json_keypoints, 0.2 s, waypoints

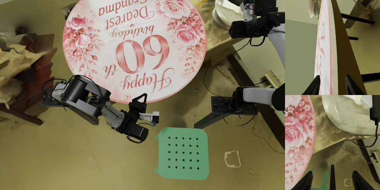R 288 -370 420, 46 5 -89, 10 -99 0, 65. L 18 22 247, 86 -46 -24, -29 -4 -96, 42. Camera -259 25 1187, 30 1 -95, 5 -100 0
{"right": {"points": [232.9, -376.2, 526.5, 283.1, -327.9, 419.8, 292.0, -412.9, 419.7]}, "left": {"points": [-85.0, 77.2, 276.0, 8.9, 21.2, 217.6, 26.8, 23.7, 277.2]}}

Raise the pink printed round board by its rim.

{"right": {"points": [233.0, -376.4, 526.5, 283.0, -327.5, 419.9, 292.1, -413.3, 419.7]}, "left": {"points": [-80.5, 73.0, 280.7, 12.3, 14.7, 222.9, 30.6, 18.1, 281.6]}}
